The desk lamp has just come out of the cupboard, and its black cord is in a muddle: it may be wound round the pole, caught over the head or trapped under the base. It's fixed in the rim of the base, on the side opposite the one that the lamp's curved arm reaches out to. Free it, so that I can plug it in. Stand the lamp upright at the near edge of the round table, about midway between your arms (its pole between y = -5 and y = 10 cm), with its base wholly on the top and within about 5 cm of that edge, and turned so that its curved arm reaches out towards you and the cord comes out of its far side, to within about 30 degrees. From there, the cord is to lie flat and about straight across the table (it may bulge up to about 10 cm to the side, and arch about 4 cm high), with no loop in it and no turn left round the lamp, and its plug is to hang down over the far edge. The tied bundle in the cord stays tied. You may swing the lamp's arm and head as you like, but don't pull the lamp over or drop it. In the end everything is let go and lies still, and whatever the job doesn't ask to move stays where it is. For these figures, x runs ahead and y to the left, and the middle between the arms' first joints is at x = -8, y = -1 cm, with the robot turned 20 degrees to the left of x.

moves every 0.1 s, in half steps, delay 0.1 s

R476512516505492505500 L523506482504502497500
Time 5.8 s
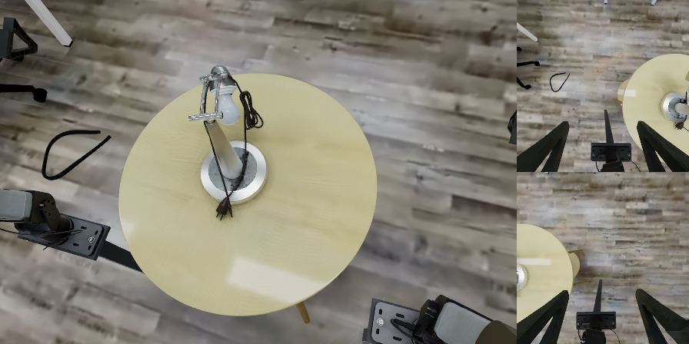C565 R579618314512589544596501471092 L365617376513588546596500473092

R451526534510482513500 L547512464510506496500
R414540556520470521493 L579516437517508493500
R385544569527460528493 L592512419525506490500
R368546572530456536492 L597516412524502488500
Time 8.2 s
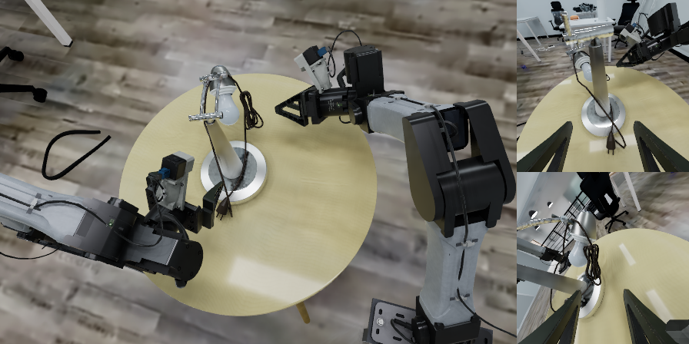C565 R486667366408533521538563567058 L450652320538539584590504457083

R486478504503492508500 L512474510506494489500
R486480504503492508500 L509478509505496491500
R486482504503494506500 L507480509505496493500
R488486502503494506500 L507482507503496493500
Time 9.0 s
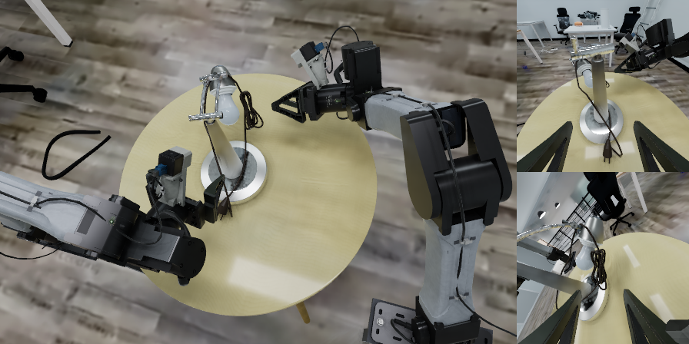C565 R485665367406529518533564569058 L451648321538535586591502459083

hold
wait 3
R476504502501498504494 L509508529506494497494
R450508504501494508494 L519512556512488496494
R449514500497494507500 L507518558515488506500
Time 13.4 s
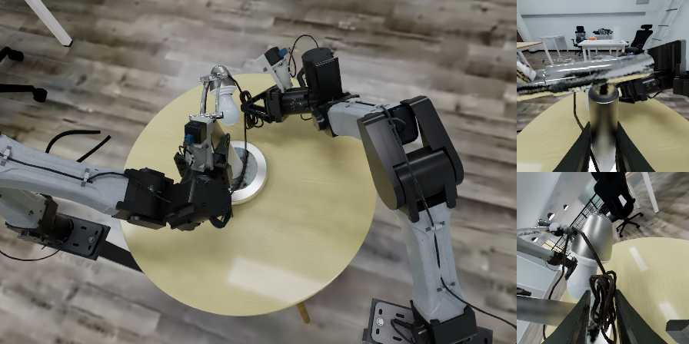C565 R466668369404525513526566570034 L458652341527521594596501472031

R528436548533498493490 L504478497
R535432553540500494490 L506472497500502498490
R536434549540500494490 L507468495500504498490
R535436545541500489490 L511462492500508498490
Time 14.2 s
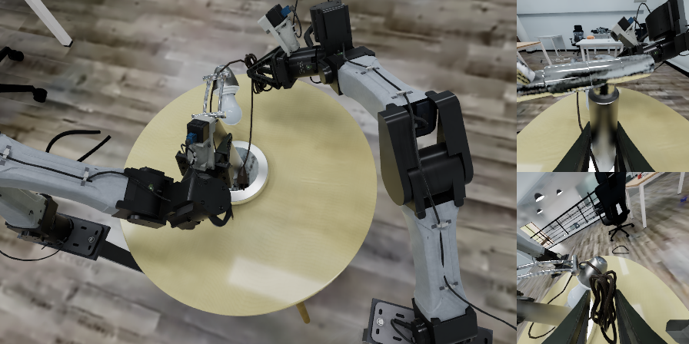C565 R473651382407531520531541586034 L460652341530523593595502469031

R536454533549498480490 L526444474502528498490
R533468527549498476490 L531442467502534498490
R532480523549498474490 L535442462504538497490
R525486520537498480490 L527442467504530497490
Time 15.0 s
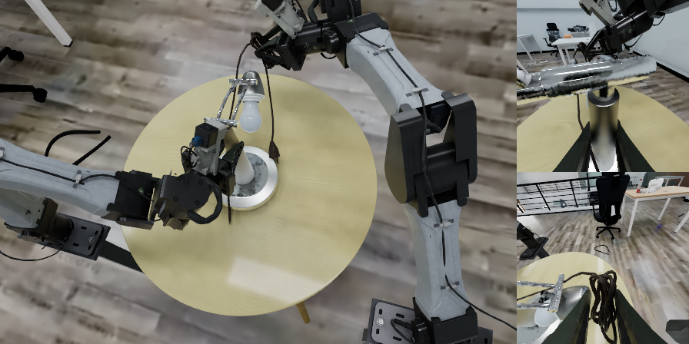C565 R477643387413540529532502595034 L466652336551525582584503446031

R521510519516498487490 L524442470503530493490
R519512519514498488490 L524442470505532491490
R520510521516498487490 L524442472505534491490
R520508521516498487490 L526442472505534493490
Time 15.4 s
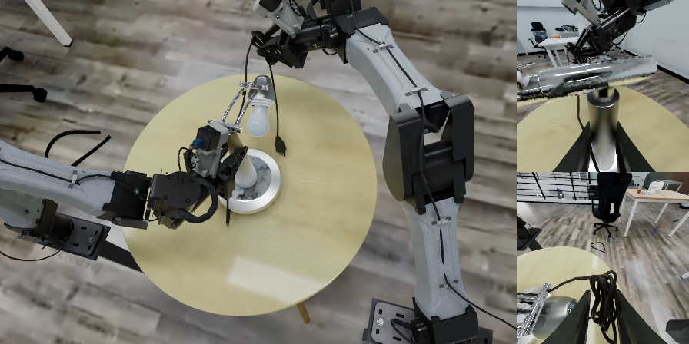C565 R478645389415544530530494595034 L468652334560525576578503438031

R517504518513498490490 L522440474505528493490
R516504514507500495490 L518442475505522491490
R516502510 L515442477505518491490
R515504508 L513442480504514489490
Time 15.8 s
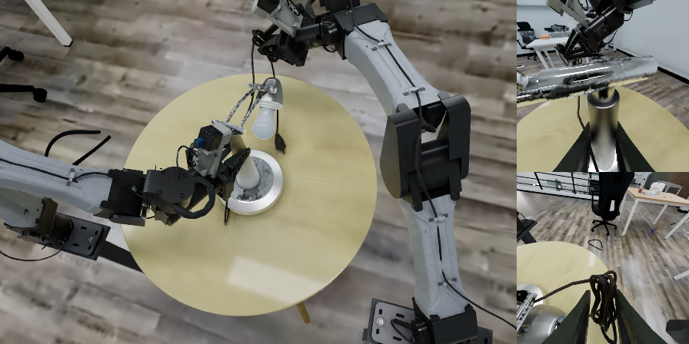C565 R478645390417546531529489595034 L469652334564526572574503433031

R515504508 L511442480504514489490
R515504508 L511442480504512489490
R513502506 L509444482502510489490
R507502503 L506446489502506488490
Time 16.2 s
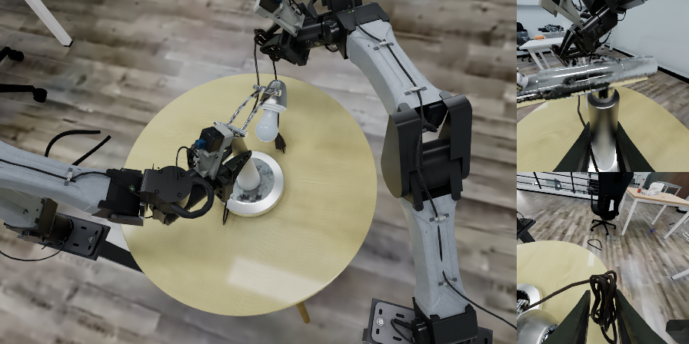C565 R480645391417546532530488595034 L470652332568527568569505428031

L503448495502500488490
L500450502500494486490
L497452509499492484490
L498454512499490484490
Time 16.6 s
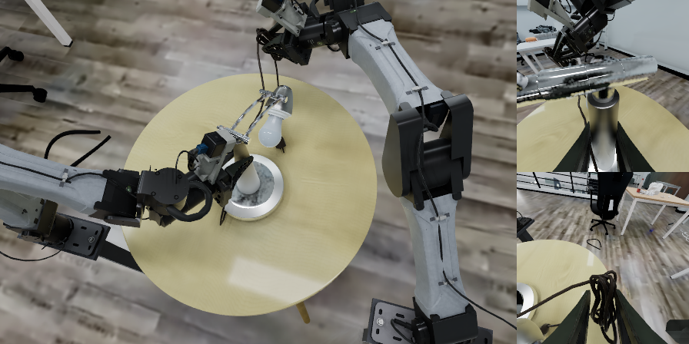C565 R480646391417546532530488595034 L471651330571528565566507425031

L500458512499490484490
L500462512500490486490
L500468512500492488490
L502474510498492490490
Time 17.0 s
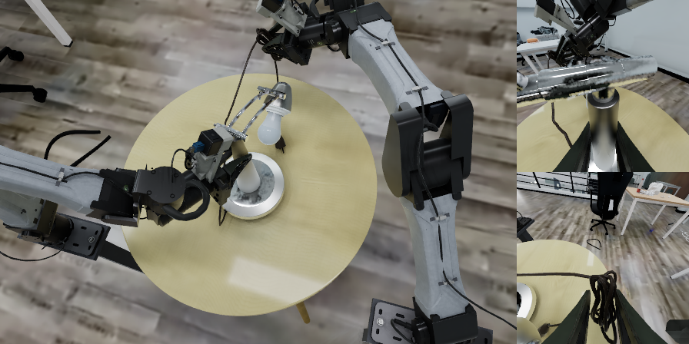C565 R480646391417546532530488595034 L470649330570526566567505426031

L503478508499494492490
L505482505499496492490
L507486503
L506490501
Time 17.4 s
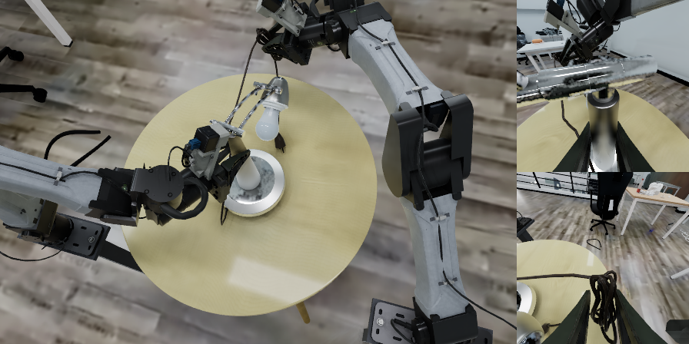C565 R480646391417546532530488595034 L470647331569524568569503428031

L504494501
hold
hold
hold
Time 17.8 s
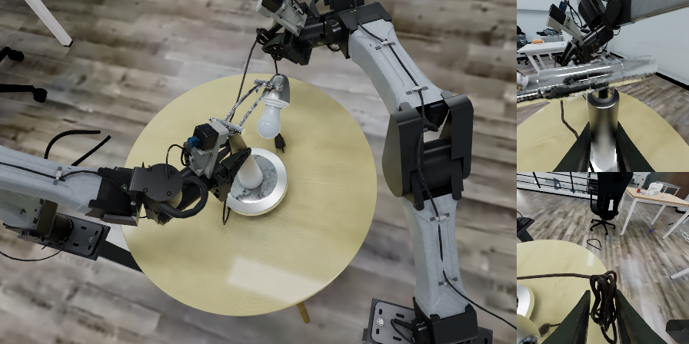C565 R480646391417546532530488595034 L471646331570523568570502428031

R512496502506502497490 L504502497500518502490
R527492506513504494490 L504504497500534502490
R540488510519506491490 L503506491499550504490
R552486510521510491490 L496520488502558510490
R556474509524512488490 L493538481502562516490
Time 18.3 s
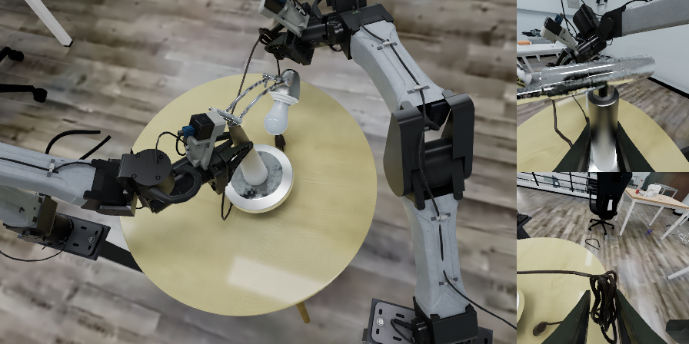C565 R484648393418546535531483594034 L472640332580519557559497419031

R556456505526512488490 L498552474503566518490
R551444504530510487490 L500552464502572516490
R553444504530510487490 L501544455500576512490
R553452502528510487490 L500534449499578508490
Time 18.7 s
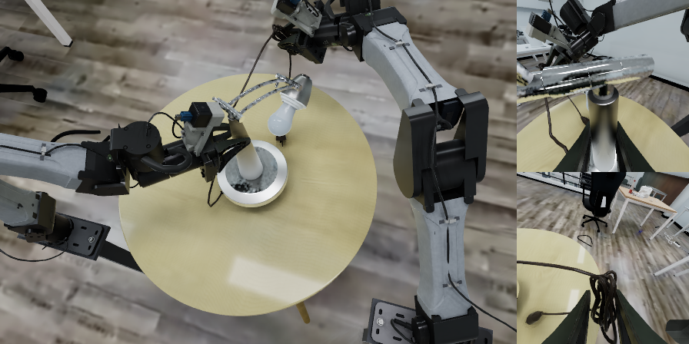C565 R490646395422545543533472590034 L472644335589525538539501408031

R551460502526510486490 L497524446499580504490
R549462500524510486490 L495522442498580502490
R547462501524510486490 L493522440500582502490
R544458499524512486490 L492524436498584502490
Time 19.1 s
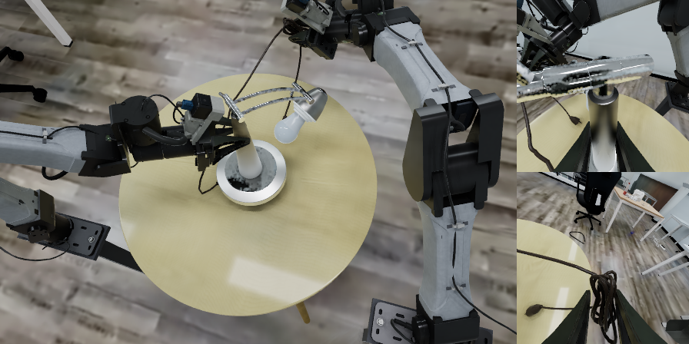C565 R496644397425545549534463586034 L472644336596525514514500401031

R544458497524512486490 L496526436498586502490
R544458497524512484490 L500526437496586503490
R546460497522510484490 L504522439496586501490
R538464496518510487490 L501516441496572499490
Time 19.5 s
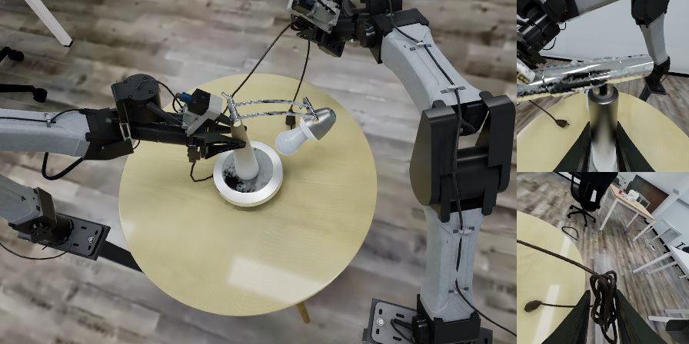C565 R500642398429545555535454582034 L472646335595527488487500401031

R536464496519508489490 L495514442495568497490
R532466495517508489490 L491516445494568499490
R534466495517508489490 L490522449492568499490
R534464495517510489490 L486526452492566499490
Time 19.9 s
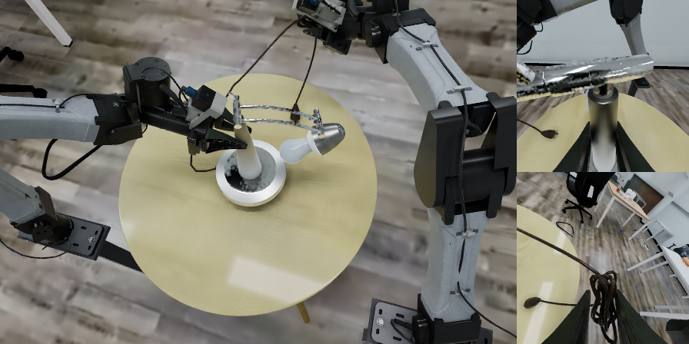C565 R503642398432545558534449579034 L474645333592527471469501405031

R533462493517510489490 L484526452490566500490
R533462493517508489490 L480522451488568498490
R531464491515508492490 L480518449487562494490
R525468492513506494490 L478512449487552492490
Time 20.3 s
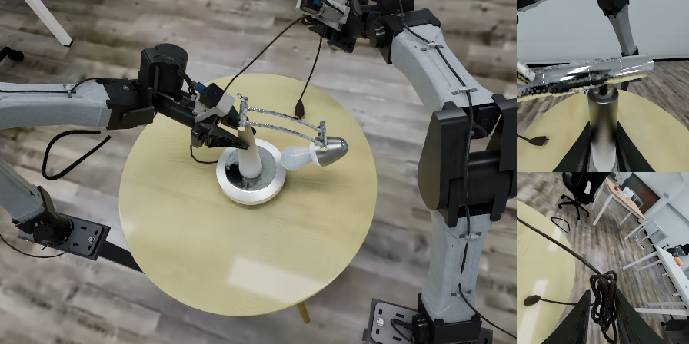C565 R506640399435544562534444576034 L475647333585531458456502410031

R519470491509506494490 L476510449483546493490
R517472489509506494490 L474510449479542495490
R515472490507506495490 L474514451477540498490
R514472488508504497490 L472518454478538499490
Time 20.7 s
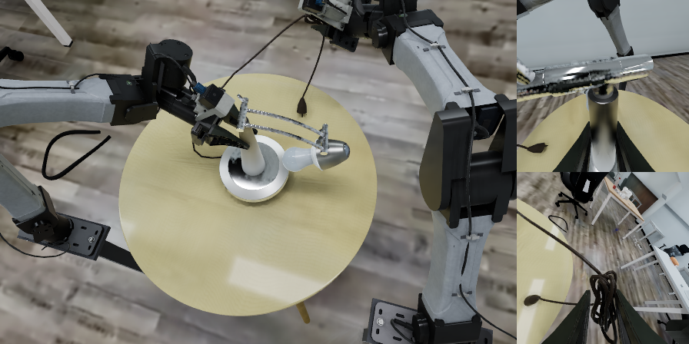C565 R507640399436544563534443575034 L475646333584530455451505413031

R511472492508504497490 L473514456478534499490
R509480494506502497490 L475502455479532497490
R506492499 L477488455483530495490
R504504499 L477482457485528492490
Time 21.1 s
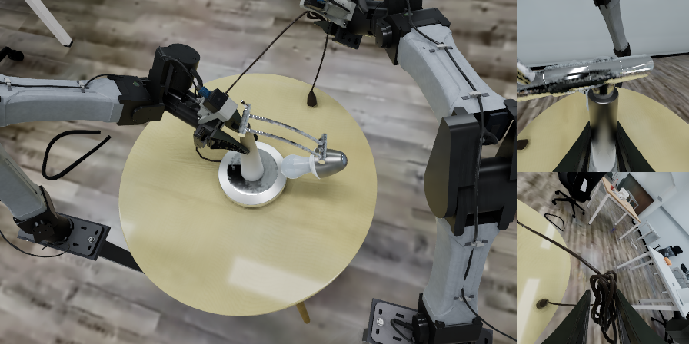C565 R508636398437542565534440572034 L474650332582530451448501415031

R502508500 L480482461485524494490
R500506500 L483484466487522494490
L483486472489518496490
L486490476489514498490
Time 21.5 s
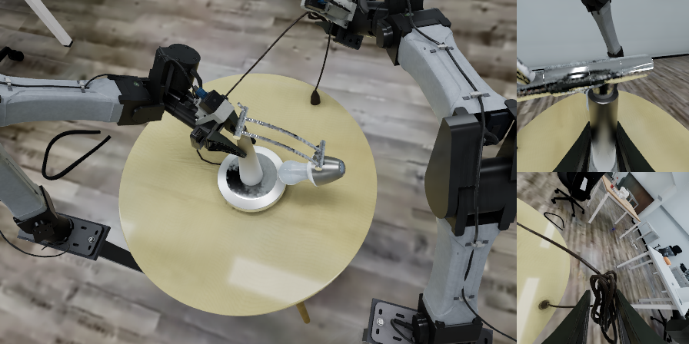C565 R509636398437543565534440572034 L473649329579527445443500418031

L489492481491510497490
L492496487494508499490
L494500491
L495502495
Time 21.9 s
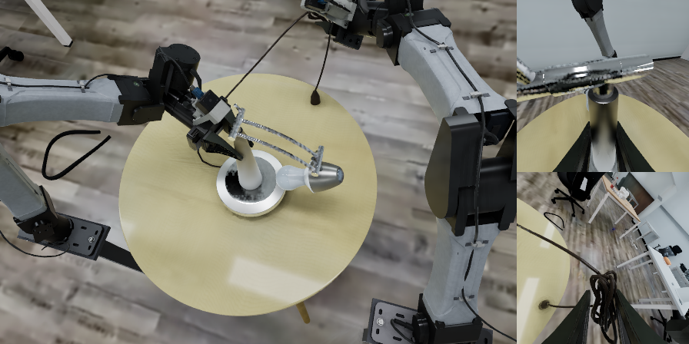C565 R509636398437543565534440572034 L472647328577524441439499421031

L498504498
L498504498
L498506500
L498506500
L500504500
L500504500
L498504500
L498504500
L500504500
L500504500
L498514500
L498524500
L498528500498498500490
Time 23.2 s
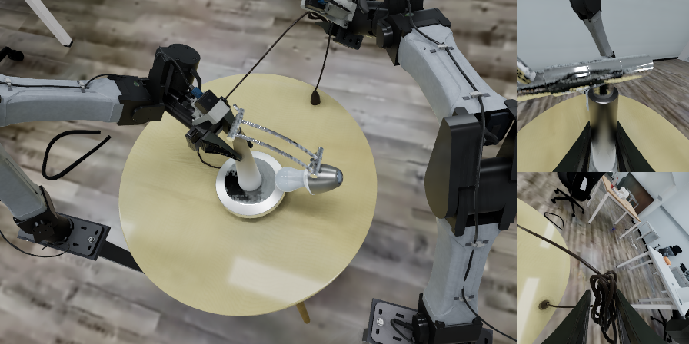C565 R509636398437543565534440572034 L472647327576524440439498421031

L498532500
L498534500
L498536500496500503490
L498530502
